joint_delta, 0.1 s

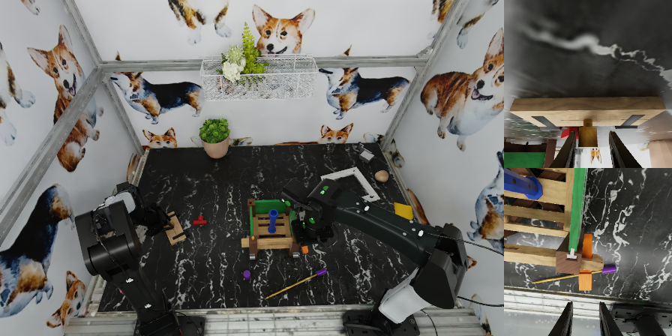R joints 46 90 80 -78 1 39, 195 -104 159, 3 0 -100, 13 -99 0, 26. L joints 24 107 64 -44 30 -97, 338 361 36, 24 -43 -87, 87 49 0, 32. Camera -130 61 891, 64 -1 -76, -3 -100 -1

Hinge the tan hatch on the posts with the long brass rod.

R500500500500500500499 L491502488517498492500
